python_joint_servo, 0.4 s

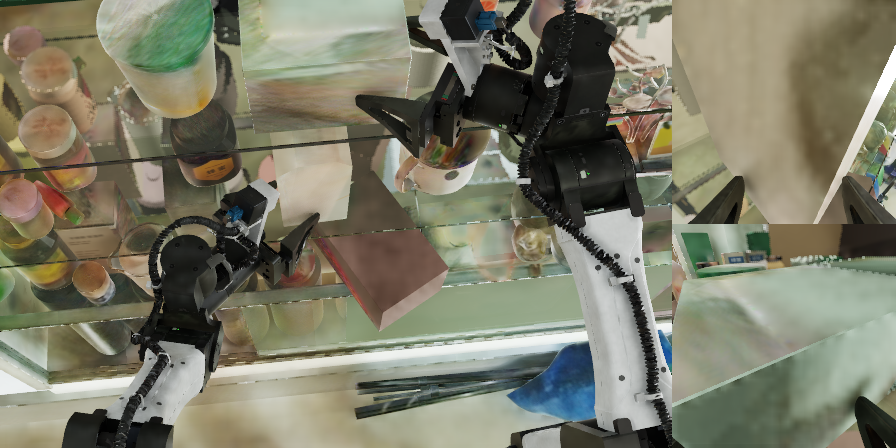R joints 5 84 100 -28 -54 -8, 369 -60 578, 50 86 -13, 86 -51 -4, 94. L joints -13 80 27 45 33 2, 350 51 297, 68 -72 -13, -72 -69 4, 68. Camera -72 37 1278, 37 -4 -93, -10 -99 0
right.servo_j([0.093, 1.469, 1.739, -0.487, -0.938, -0.140])
right.gripper.move(0.094)
left.servo_j([-0.233, 1.400, 0.470, 0.782, 0.574, 0.037])
left.gripper.move(0.068)

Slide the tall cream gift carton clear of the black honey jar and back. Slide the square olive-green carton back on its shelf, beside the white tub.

right.servo_j([0.088, 1.501, 1.774, -0.484, -0.899, -0.158])
left.servo_j([-0.259, 1.409, 0.510, 0.795, 0.522, 0.037])
